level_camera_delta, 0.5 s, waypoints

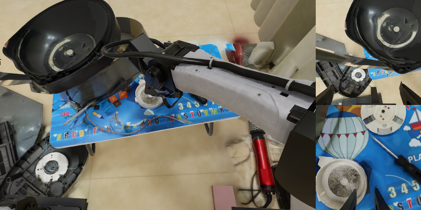R 16 497 301, 5 91 42, 99 0 -13, 24. L -343 256 215, 1 87 49, 100 2 -5, 92. Camera 563, -1 90 44, 100 1 0

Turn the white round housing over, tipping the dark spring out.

R498545503498500499498
